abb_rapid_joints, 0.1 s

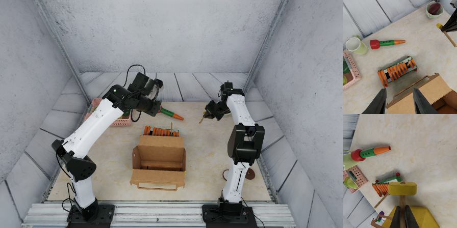R joints -4 116 110 -69 -29 39, 450 -251 189, 26 47 -84, -56 -64 -53, 7. L joints -41 108 129 -70 -7 -5, 369 15 342, 57 -33 -75, -53 -84 -4, 39. Camera -145 -56 875, 66 0 -75, 0 -100 1
T_ROB_R: MoveAbsJ [-3.7,116.5,110.3,-68.9,-29.3,39.5], vmax, fine, tool0;
T_ROB_R: g_MoveTo 6.7;
T_ROB_L: MoveAbsJ [-40.8,108.4,128.7,-69.9,-7.3,-4.7], vmax, fine, tool0;
T_ROB_L: g_MoveTo 38.8;

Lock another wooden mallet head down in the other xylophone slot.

T_ROB_R: MoveAbsJ [0.1,115.4,112.7,-69.6,-37.7,49.7], vmax, fine, tool0;
T_ROB_R: g_MoveTo 0.0;
T_ROB_L: MoveAbsJ [-41.1,109.4,129.8,-71.9,-9.2,-5.6], vmax, fine, tool0;
T_ROB_L: g_MoveTo 40.0;
